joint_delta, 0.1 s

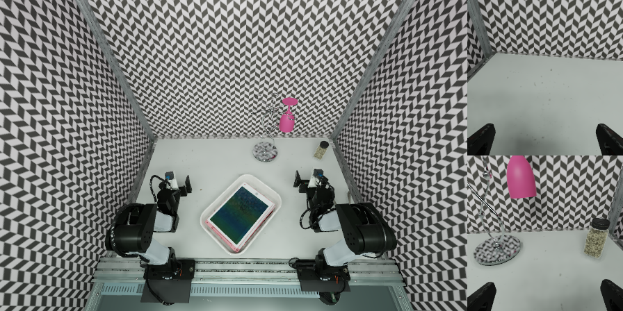R joints 4 91 13 74 5 1, 375 -298 148, 100 -3 -7, -3 -100 -1, 92. L joints 1 90 12 69 -3 -1, 368 316 119, 98 6 -19, 7 -100 3, 92. Camera -119 24 907, 62 2 -78, 1 -100 -2

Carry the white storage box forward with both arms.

R523465507438532514500 L495464510436506506500
